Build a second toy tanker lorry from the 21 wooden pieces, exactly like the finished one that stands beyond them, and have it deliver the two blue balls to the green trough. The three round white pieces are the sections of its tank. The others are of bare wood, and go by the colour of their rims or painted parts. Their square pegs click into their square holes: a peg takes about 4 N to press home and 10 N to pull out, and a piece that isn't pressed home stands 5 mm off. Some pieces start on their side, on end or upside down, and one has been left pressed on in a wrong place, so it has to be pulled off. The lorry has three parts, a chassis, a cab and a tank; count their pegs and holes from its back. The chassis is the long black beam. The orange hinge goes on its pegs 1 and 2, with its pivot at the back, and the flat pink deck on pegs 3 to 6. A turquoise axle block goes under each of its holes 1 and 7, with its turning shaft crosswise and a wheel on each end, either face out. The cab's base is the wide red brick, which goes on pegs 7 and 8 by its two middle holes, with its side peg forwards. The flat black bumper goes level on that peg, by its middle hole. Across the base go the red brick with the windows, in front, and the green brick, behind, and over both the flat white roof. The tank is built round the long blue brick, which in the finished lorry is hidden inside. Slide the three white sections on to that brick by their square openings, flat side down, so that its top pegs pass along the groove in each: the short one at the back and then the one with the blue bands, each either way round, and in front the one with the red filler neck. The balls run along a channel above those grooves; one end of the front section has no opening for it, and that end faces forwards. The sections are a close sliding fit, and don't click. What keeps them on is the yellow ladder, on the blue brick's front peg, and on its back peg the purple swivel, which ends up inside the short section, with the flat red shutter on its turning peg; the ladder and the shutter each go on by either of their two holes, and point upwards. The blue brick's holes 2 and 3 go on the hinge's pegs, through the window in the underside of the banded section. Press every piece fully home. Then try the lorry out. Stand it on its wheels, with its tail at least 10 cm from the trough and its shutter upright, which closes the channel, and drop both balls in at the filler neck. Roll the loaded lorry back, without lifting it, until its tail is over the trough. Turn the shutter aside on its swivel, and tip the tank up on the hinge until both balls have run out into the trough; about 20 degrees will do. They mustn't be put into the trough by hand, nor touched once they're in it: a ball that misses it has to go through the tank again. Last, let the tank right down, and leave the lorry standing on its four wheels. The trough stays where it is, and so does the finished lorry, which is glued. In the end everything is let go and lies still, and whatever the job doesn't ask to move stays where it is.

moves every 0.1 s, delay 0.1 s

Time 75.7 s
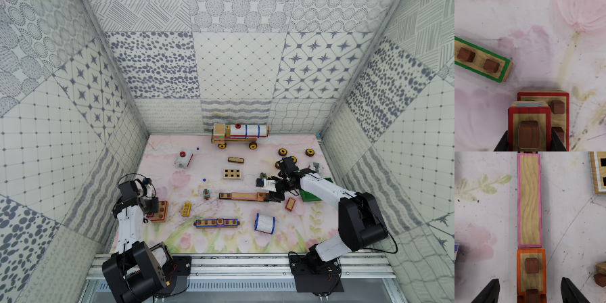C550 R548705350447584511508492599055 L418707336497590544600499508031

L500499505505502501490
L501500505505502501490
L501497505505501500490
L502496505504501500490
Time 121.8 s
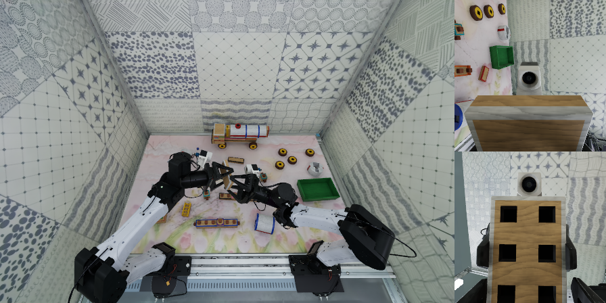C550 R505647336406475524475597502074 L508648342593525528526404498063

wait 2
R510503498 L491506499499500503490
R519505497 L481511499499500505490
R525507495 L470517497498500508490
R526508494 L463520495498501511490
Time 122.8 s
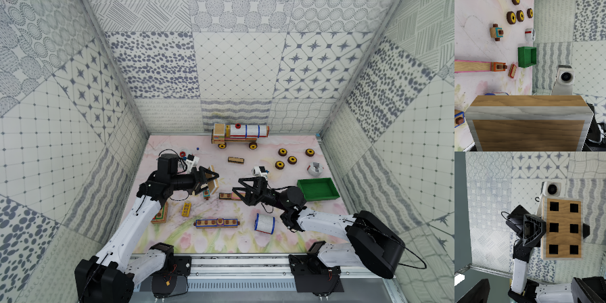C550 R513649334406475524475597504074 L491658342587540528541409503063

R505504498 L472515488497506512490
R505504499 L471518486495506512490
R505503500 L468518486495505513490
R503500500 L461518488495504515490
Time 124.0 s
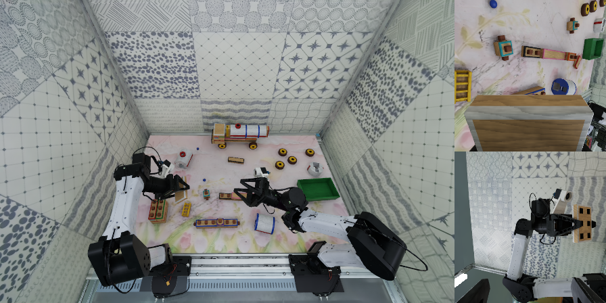C550 R514649333406475524474597502074 L458674337563575519575435507063

L459521488492503521490
L462518489492503519490
L461519490492503520490
L459520490492503522490
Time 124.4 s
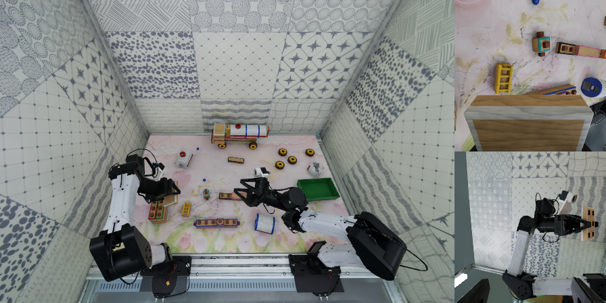C550 R514649333406475524474597502074 L447680336549586514586450508063

L464517491492502519490
L462520491492501521490
L459524491492501522490
L465522491492501519490
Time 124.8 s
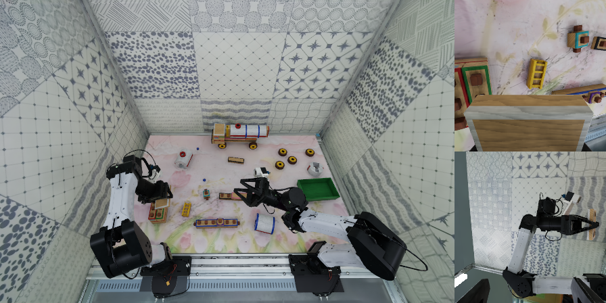C550 R514649333406475524474597502074 L435686334530595509595470507063

L467526491491500520490
L470527492491501520490
L473527492492500519490
L479525493493500516490
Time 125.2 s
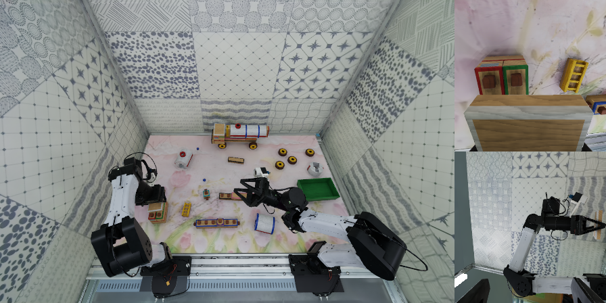C550 R514649333406475524474597502074 L427694332513599503599487507063

L484521495494499513490
L488518496495499510490
L490516496495498509490
L492511496495498506490
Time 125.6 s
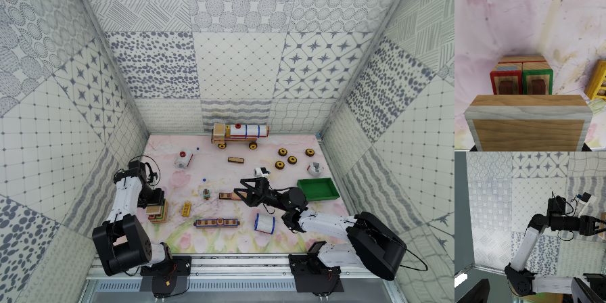C550 R514649333406475524474597502074 L424699332503600502600497506063

L495510495495498504490
L496510495496497503490
L498512494496498502490
L499512494495498502490
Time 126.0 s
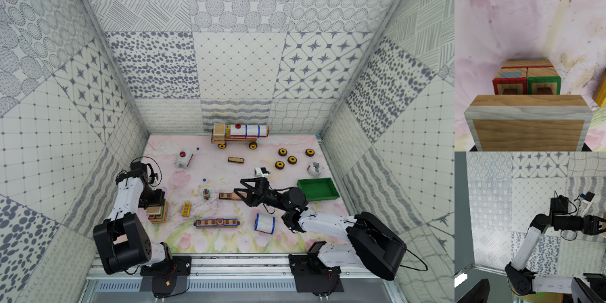C550 R514649333406475524474597502074 L423702332501600502600499505063

L499511495496498502490
L498508495496498502490
L498506493496497501490
L498504493495497501490
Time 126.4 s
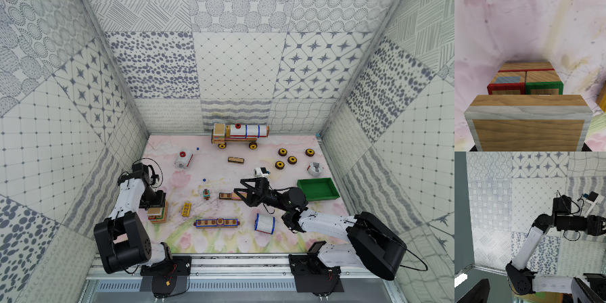C550 R514649333406475524475597502074 L423704333501600502600499505063

L498504493495497501490
L498504492495498501490
L498503492495497501490
L499502493495498501490
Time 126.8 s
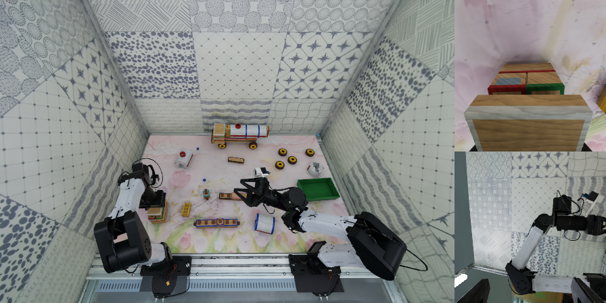C550 R514649333406475524475597502074 L423704333500600501600500505063

L500502494496499501490
L500501495
L500499497
hold
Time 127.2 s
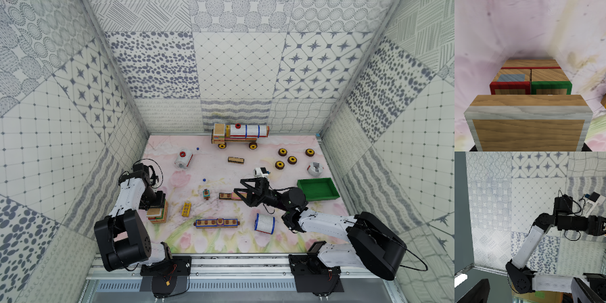C550 R514649333406475524475597502074 L423705332499600498600501507063

hold
hold
hold
hold
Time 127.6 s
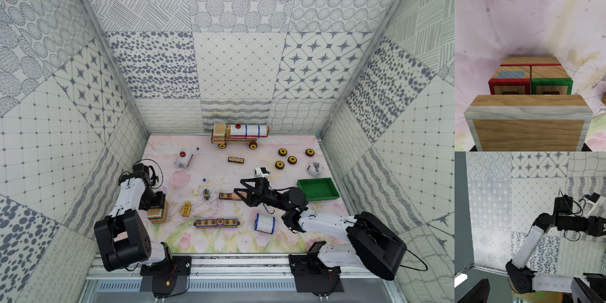C550 R514649333406475524475597502074 L423705331499600497600501507063

L501500501502500500490
L501500501503500500490
L501501501
hold
L500501502502500500490
L500502502501500500490
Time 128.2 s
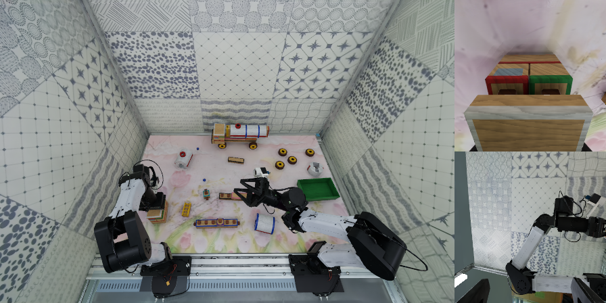C550 R514649333406475524475597502074 L423705330499600498600501507063

L500503501500500499490
L500504500
L500505500499500499490
L501506500498500499490
L501506500
L500505500
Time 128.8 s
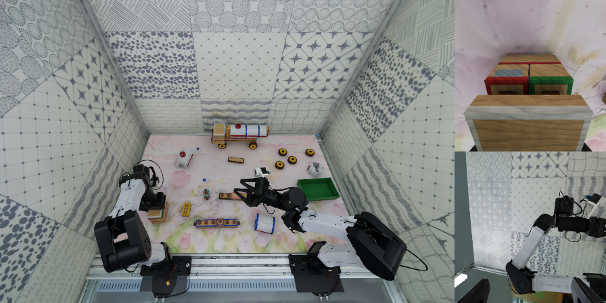C550 R514649333406475524475597502074 L423706330499600497600501507063

L500504501
L500504501
L500504501
L500504500
L500504501
L500504501
L500504501
L500504501
L500504501
L500504501
L500504500
L500499503502500500490
L499493506505500501490
L500495506504500501490
L500496505503500501490
L499496505503500501490
L499496504
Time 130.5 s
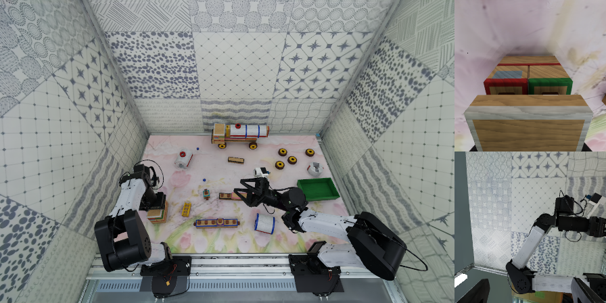C550 R514649333406475524475597502074 L423706331499600497600501507063

L499496503
L499496503
L499496503
L499496503
L499496502
L499496502
L499496502
L499497502
L500498502
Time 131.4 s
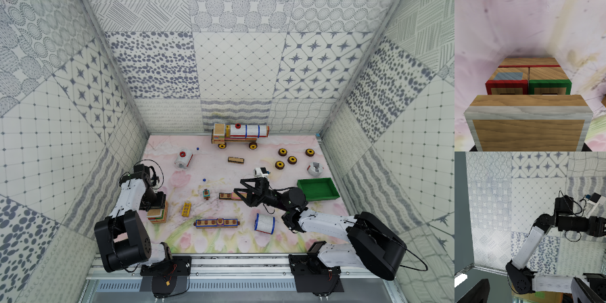C550 R514649333406475524475597502074 L423705331499600499600501507063

L500498502
L500499502
hold
hold
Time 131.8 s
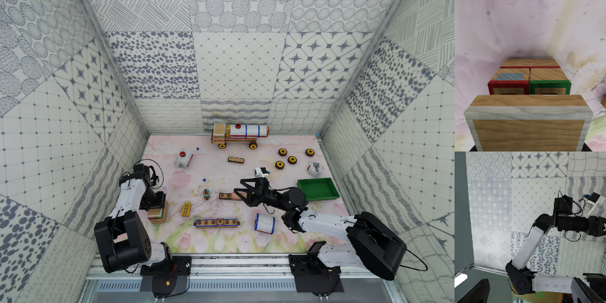C550 R514649333406475524475597502074 L423705331499600499600501507063

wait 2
L500500500
L499500499499500500490
hold
L499501499
L500503498498500500490
L500504498
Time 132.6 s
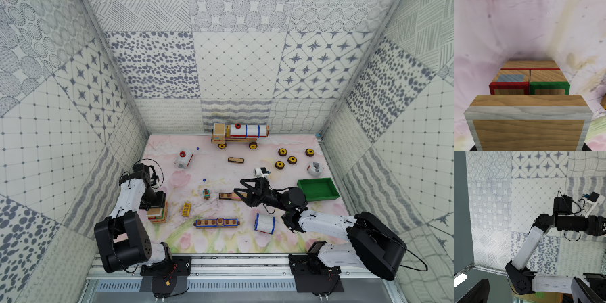C550 R514649333406475524475597502074 L423705332499600500600501507063

L500505497497500499490
L500506497496500499490
L501507497495500499490
L501508497495500499490
L500506498496500499490
L500505498
L500504498
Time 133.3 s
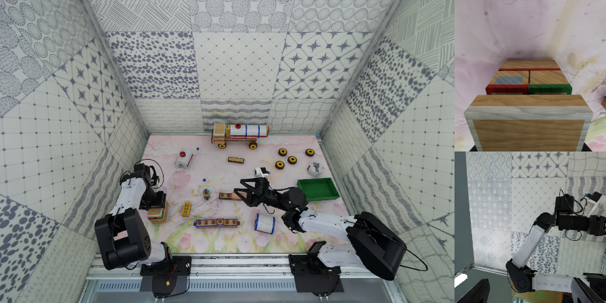C550 R514649333406475524475597502074 L423706332499600498600501507063

L500504498
L500504498
L500504498
L500504498
L501504497
L501504497
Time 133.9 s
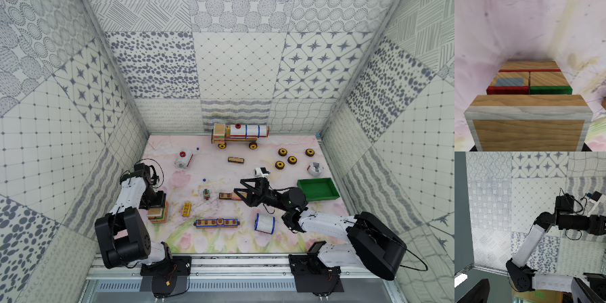C550 R514649333406475524475597502074 L423706332499600497600501507063

L501504497
L501504497
L501504497
L501504497
L500498497502500501490
L500493497505500502490
L500494497504500502490
L500496497502500502490
L499496499
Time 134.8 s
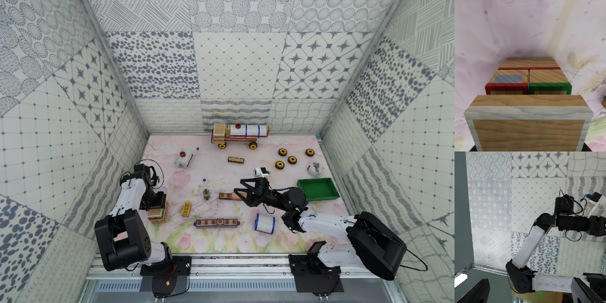C550 R514649333406475524475597502074 L423706331499600498600501507063

L499496499
L499496499
L500496499
L500496499
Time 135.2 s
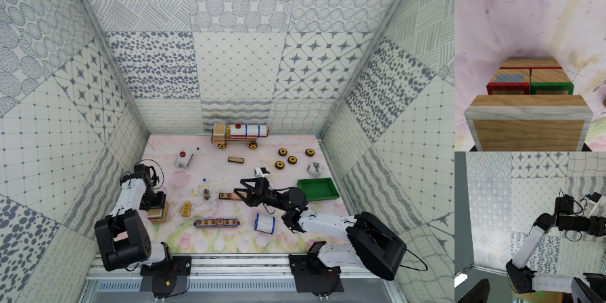C550 R514649333406475524475597502074 L423706331498600498600502507063

L500496500
L500497500
hold
hold
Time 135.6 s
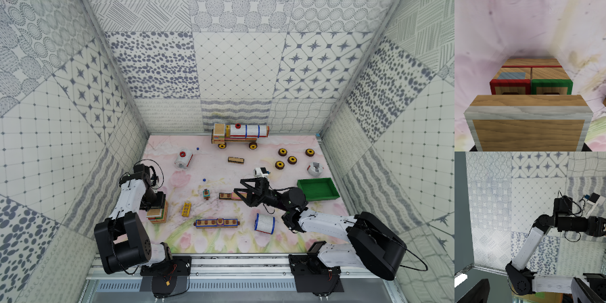C550 R514649333406475524475597502074 L423705331497600500600503507063

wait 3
L501500500
L501501500500500499490
hold
L501502499499500499490
L501503500
L501504499498500499490
L501505499
L501506499497500498490
L501507499496500498490
L501506499497500498490
L500505500
